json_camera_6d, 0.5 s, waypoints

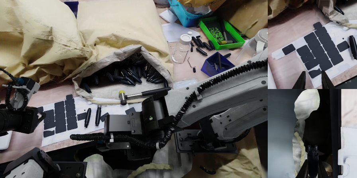R -11 192 494, -24 57 79, -14 -82 55, 17. L -310 85 487, 8 6 99, 98 16 -9, 28. Camera 553, 1 -55 -84
{"right": {"position": [-0.011, 0.192, 0.494], "rotation": [-0.960, -0.022, -0.278, -0.140, -0.825, 0.548], "gripper": 0.017}, "left": {"position": [-0.310, 0.085, 0.487], "rotation": [0.165, -0.985, 0.045, 0.983, 0.161, -0.093], "gripper": 0.028}}

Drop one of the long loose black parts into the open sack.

{"right": {"position": [-0.014, 0.191, 0.492], "rotation": [-0.958, -0.034, -0.286, -0.133, -0.828, 0.544], "gripper": 0.000}, "left": {"position": [-0.310, 0.085, 0.487], "rotation": [0.165, -0.985, 0.046, 0.983, 0.160, -0.093], "gripper": 0.029}}
